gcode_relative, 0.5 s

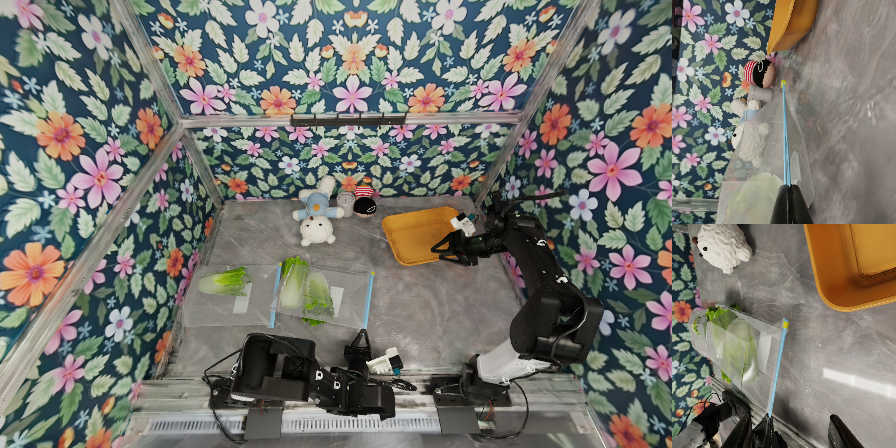R 320 -245 215, 24 70 -68, -8 -68 -73, 44. L 135 -17 77, 97 -21 -15, -20 -24 -95, 2. Camera -124 52 890, 64 1 -77, 0 -100 -1

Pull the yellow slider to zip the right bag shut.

T1 G91 G1 X-0.2 Y-0.4 Z0.3 A0.0 B0.0 C0.0 S43.7
T2 G91 G1 X0.1 Y-0.3 Z0.5 A0.0 B0.0 C0.2 S0.0
